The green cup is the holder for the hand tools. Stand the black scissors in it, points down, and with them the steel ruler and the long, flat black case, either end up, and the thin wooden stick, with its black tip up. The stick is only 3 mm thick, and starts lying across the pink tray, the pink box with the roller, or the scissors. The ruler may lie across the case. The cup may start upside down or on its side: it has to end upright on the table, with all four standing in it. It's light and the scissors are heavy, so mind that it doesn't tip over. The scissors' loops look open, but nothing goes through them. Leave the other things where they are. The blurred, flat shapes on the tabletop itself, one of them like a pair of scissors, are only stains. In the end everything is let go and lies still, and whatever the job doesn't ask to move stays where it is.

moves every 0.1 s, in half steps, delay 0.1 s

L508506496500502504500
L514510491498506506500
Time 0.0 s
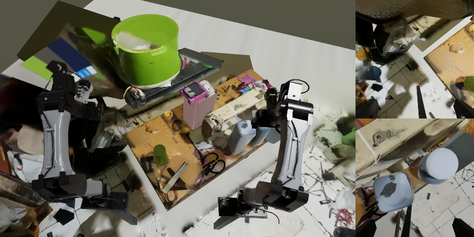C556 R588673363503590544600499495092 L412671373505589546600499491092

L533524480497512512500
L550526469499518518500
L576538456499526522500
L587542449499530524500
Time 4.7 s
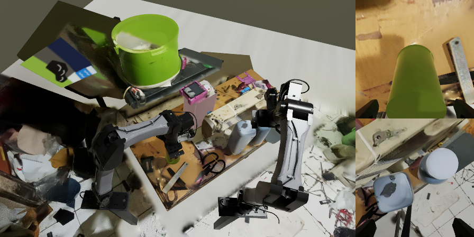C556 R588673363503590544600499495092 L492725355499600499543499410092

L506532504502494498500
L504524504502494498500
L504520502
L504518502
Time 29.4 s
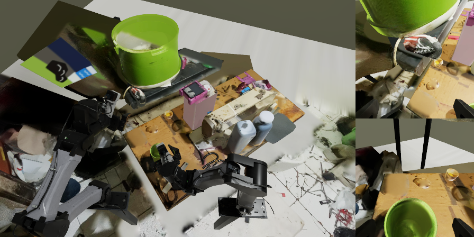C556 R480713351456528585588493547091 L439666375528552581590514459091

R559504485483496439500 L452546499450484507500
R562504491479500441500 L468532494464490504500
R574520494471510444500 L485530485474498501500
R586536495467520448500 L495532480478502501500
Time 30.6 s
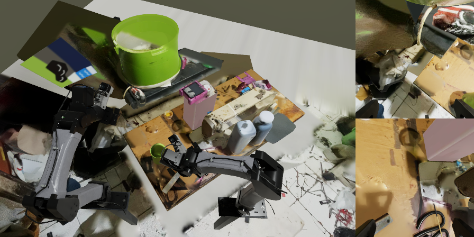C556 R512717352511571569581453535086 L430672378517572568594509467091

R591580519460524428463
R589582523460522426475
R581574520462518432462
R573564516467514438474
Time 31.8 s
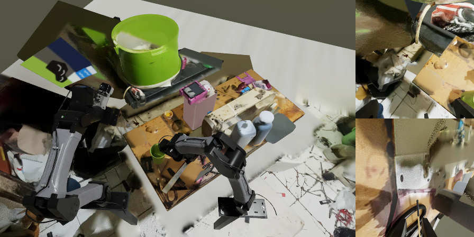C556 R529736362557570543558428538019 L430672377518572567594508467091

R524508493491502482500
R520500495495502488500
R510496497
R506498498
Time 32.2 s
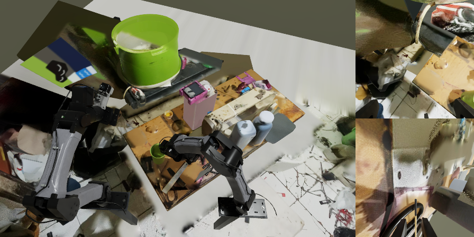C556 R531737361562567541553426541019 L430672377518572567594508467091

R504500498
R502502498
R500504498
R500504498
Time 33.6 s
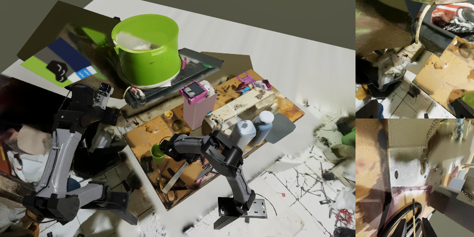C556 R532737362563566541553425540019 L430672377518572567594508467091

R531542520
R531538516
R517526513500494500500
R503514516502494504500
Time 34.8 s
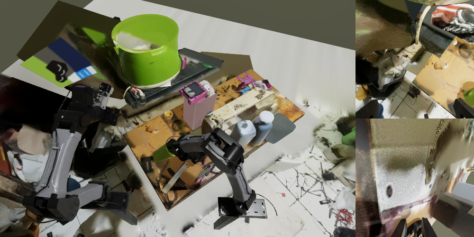C556 R539744364564565540551425541019 L430672377518572567594508467091

R496498504
R496498502
R496498502
R496498500
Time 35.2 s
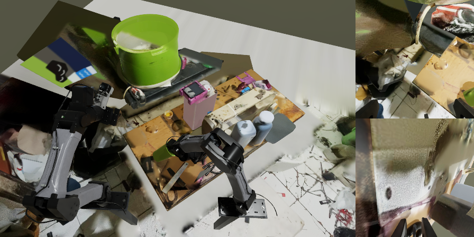C556 R539744365564565541550424542019 L430672377518572567594508467091

R496498500
R496498500
R496498498
R496498498
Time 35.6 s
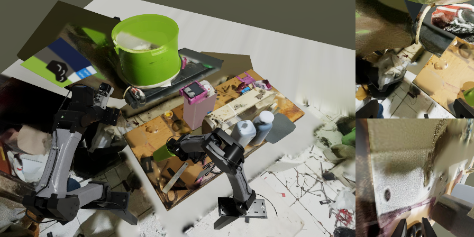C556 R539744365564565542551424541019 L430672377518572567594508467091

R498498496
hold
hold
hold
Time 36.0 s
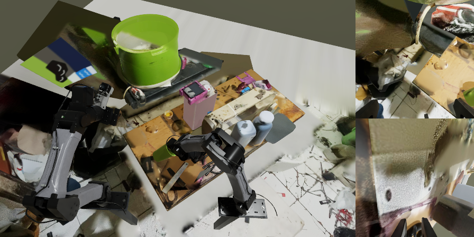C556 R538744365563566541552425541019 L430672377518572567594508467091

hold
hold
R500498498498500498495
R500498498498500498495
R500498500500500498492
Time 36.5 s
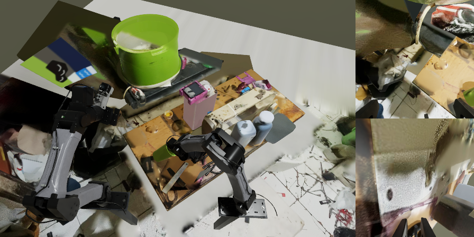C556 R538744365562567541553426541016 L430672377518572567594508467091

R502496500500500498493
R502496500500500498494
R502496502500500498495
hold
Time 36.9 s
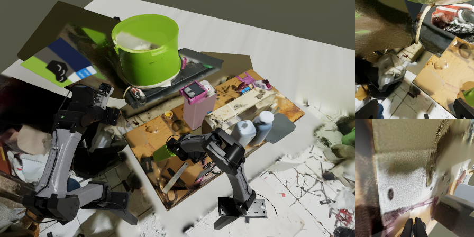C556 R538744365562567541553426541004 L430672377518572567594508467091

hold
hold
hold
R498498502502500498505
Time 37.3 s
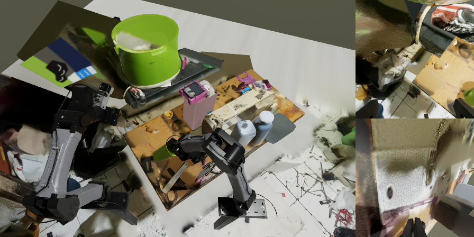C556 R538744365563567540552426542003 L430672377518572567594508467091

hold
R498498504
hold
hold
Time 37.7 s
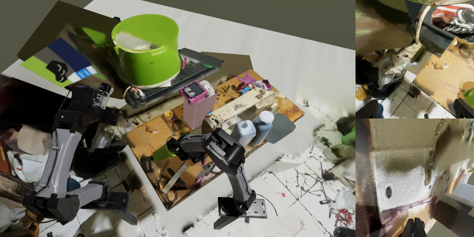C556 R538744365563567540553426541003 L430672377518572567594508467091

hold
hold
hold
hold
hold
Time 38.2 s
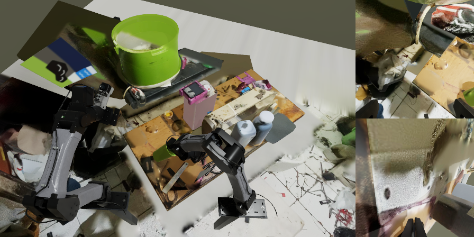C556 R538743365563566541552425541003 L430672377518572567594508467091

hold
R500502496
R498498496
R492492494498500498500
R486488495
R478484493
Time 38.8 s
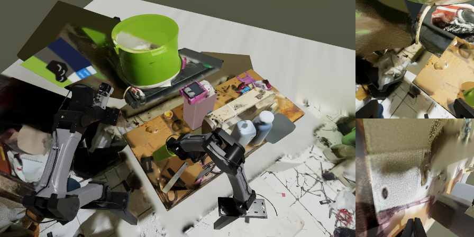C556 R538742365563566541553425540003 L430672377518572567594508467091

R473486489496500496500
R473488487494500496500
R475490485492502494500
R477492483492502494500
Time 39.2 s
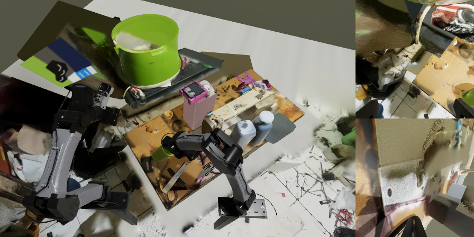C556 R533738366563566542553424539003 L430672377518572567594508467091

R477492483492502496500
R479494481490500497500
R479496483490502497500
R481502485490502499500
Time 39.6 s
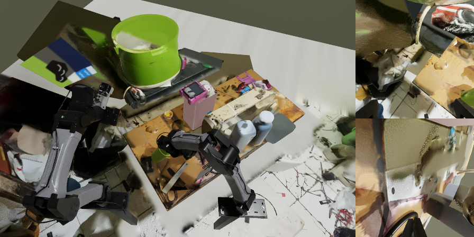C556 R528734367563565543552424538003 L430672377518572567594508467091

R485510485492502498500
R495514482490502499500
R499516482490502499500
R499516484490502499500
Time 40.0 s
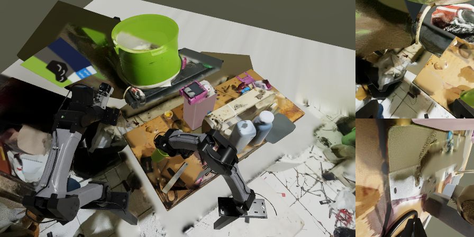C556 R526733367563565543552424538003 L430672377518572567594508467091

R499516484490502501500
R497516484490502501500
R497516484492500500500
R499514486492500498500
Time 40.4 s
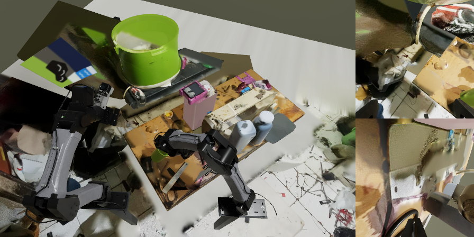C556 R526734366563565542553424539003 L430672377518572567594508467091

R499510490
R502508494
R502504498
hold
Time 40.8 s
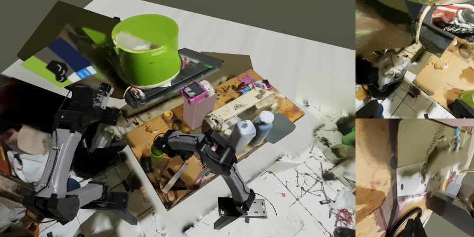C556 R525735365563566540552425541003 L430672377518572567594508467091

hold
hold
R504490500
R506482498498500498500
R508466498498500496500
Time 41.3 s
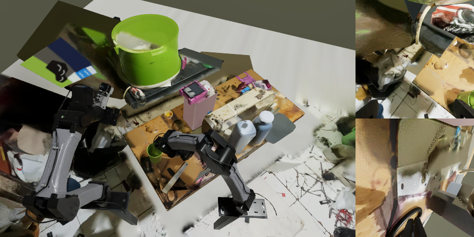C556 R526735365563566540552425541003 L430672377518572567594508467091

R508450498
R504428500
R502412500
R492398504507498510500
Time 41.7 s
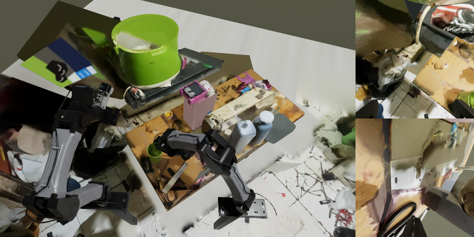C556 R527731364566565538549424543003 L430672377518572567594508467091

R486390507509496516500
R470392510516490529500
R457398510520484539500
R437404511527478553500
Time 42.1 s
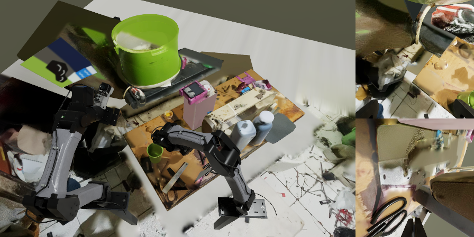C556 R524719365561567542553426541003 L430672377518572567594508467091

R413406519536472566500
R399406524540470578500
R395408524543468582500
R395408524543466582500
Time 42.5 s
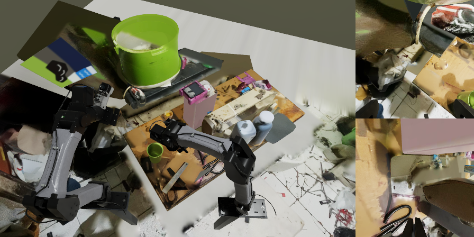C556 R514707366535574557567437539003 L430672377518572567594508467091

R389404524545466584500
R385394524547466588500
R381384525549466591500
R383378518547464594500
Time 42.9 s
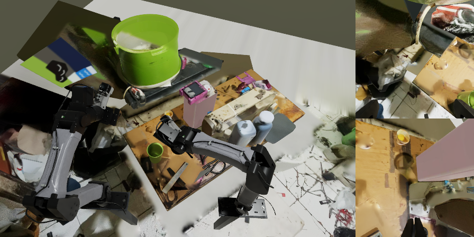C556 R503698366502570571579455542003 L430672377518572567594508467091

R383372514547464596500
R382374504545462596500
R382374494543460598500
R387384482539458596500
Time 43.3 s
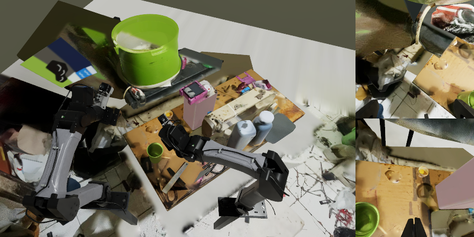C556 R490692366470555578583476550003 L430672377518572567594508467091

R392386474537456594500
R406390471533460586500
R420392472530466578500
R439400479528474565500
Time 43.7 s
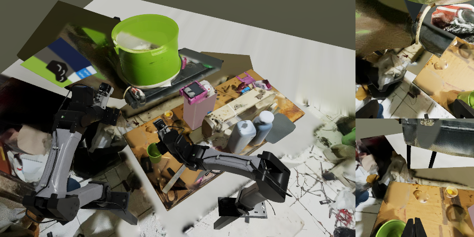C556 R478692363443538573578496562003 L430672377518572567594508467091

R453418487523480553500
R469440492518486539500
R482456495516490531500
R488466497513494525500
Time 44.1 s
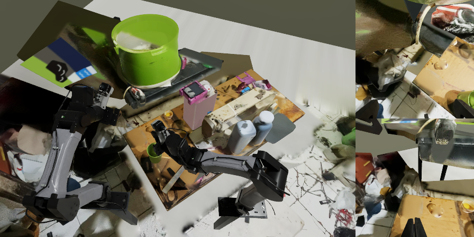C556 R472689361434526570573503568003 L430672377518572567594508467091

R490472497513496523500
R490464499513496523500
R490454499513496523500
R490444499513496525500
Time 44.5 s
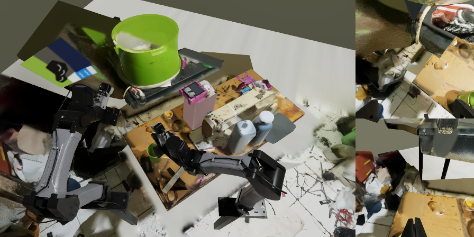C556 R472694361434527570573503568003 L430672377518572567594508467091

R492440498513496525500
R492444498513496523500
R492444498513496523500
R492446498513496523500
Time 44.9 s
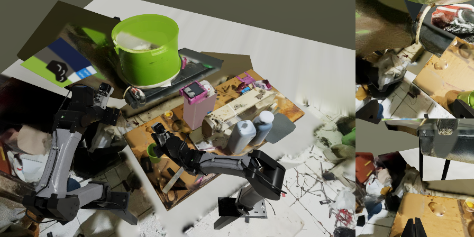C556 R472693361433525570573504568003 L430672377518572567594508467091

R494448498511496521500
R494452500511498517500
R496458500509498514500
R498466500507500510500
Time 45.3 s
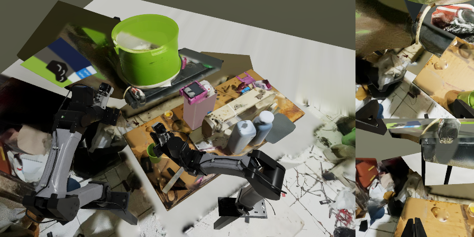C556 R471690361431520569572506570003 L430672377518572567594508467091

R500474500504500508500
R502482500
R502486500
R502492500
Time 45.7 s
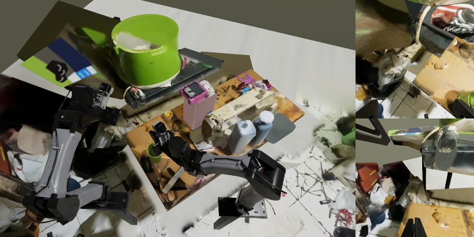C556 R471687361430516570571507570003 L430672377518572567594508467091

hold
hold
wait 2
R500500502504500504500
R500498502507500510500
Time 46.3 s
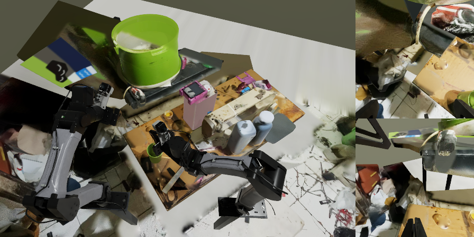C556 R471686361430515570571507570003 L430672377518572567594508467091

R500518504509500512500
R498542504507500510500
R496574506504500506500
R492598508
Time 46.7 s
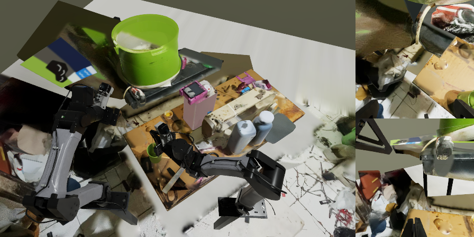C556 R472687360429507570571509570003 L430672377518572567594508467091

R494604508
R496596508500500500500
R499582510500500500500
R499572510500500498500
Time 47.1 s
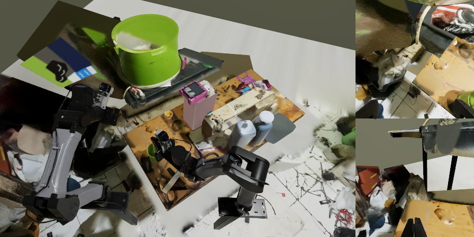C556 R471702361429509570570508571003 L430672377518572567594508467091

R499560512
R503556516
R505550518498502494500
R509548518496502492500
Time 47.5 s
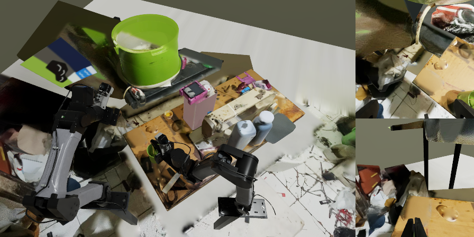C556 R470708361428508569570508571003 L430672377518572567594508467091

R509540514496502492500
R507538510496502494500
R506538508496502494500
R506540508496502492500
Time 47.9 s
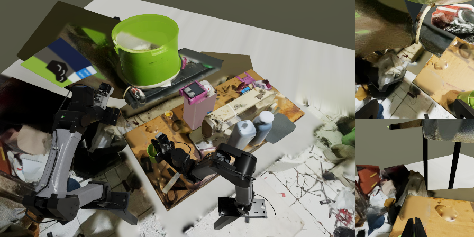C556 R470709362428508569570508571003 L430672377518572567594508467091

R506540508496502492500
R506540508496502492500
R506536508496502492500
R506522506
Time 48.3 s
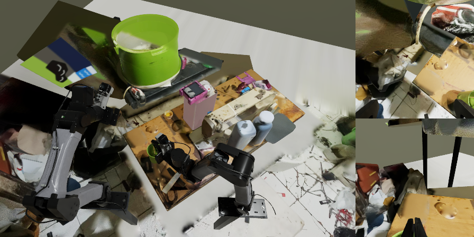C556 R470712362429510570570508571003 L430672377518572567594508467091

R502506502
hold
hold
R500502500500500500514
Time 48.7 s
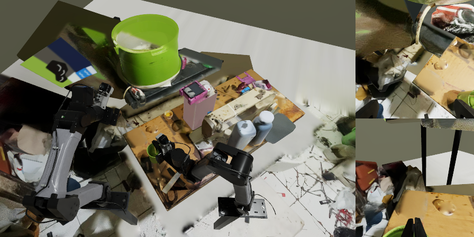C556 R471714363429512570571507570003 L430672377518572567594508467091

R500502500500500500512
R500502500500500500507
hold
hold
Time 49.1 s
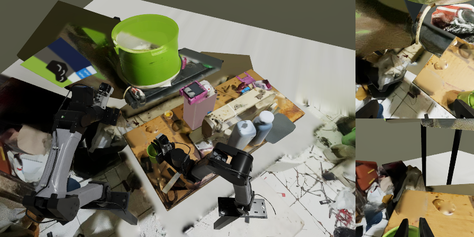C556 R471714363429512570571507570015 L430672377518572567594508467091

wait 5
R504496496498500498500
R508496494498500496500
R517482487494502494500
R525468483492504492500
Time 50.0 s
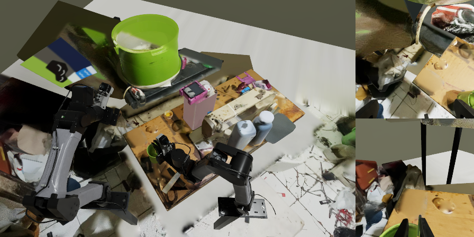C556 R472715363430513570571507570015 L430672377518572567594508467091

R537456476480512495500
R545456474470518498500
R554490471452530495500
R560524467437536489500
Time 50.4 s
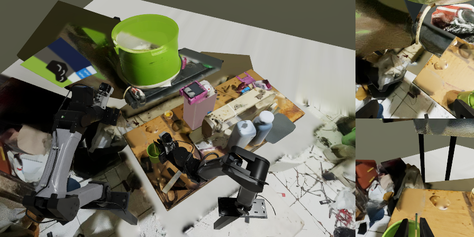C556 R476708360432518571573512567015 L430672377518572567594508467091

R564548464427544488500
R566546466423548490500
R566536466423550492500
R568530464423552492500
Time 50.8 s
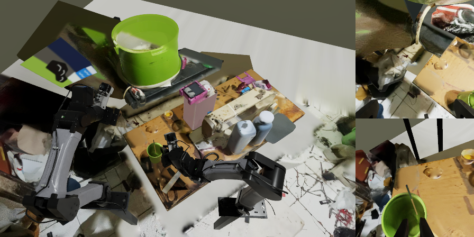C556 R483714355444545570583528548015 L430672377518572567594508467091

R568528460421552492500
R568528454421550490500
R565530448419548490500
R561532445415546489500
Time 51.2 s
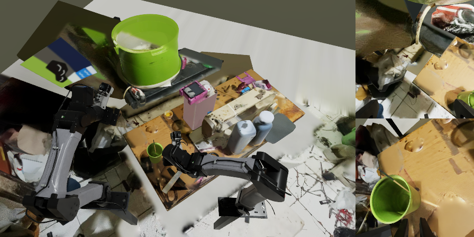C556 R488718351459569559590539517015 L430672377518572567594508467091

R561538449413546485500
R561546445411544483500
R561546441411542481510
R561540437411540481510
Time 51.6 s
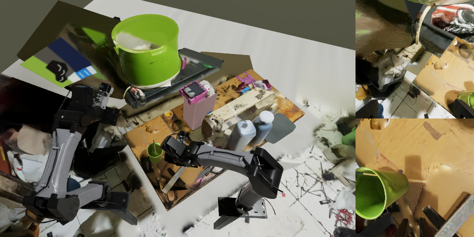C556 R493723347470589535591537482017 L430672377518572567594508467091

R557532439413540483517
R555526439413540485512
R549522445423536484517
R545516449431530484511
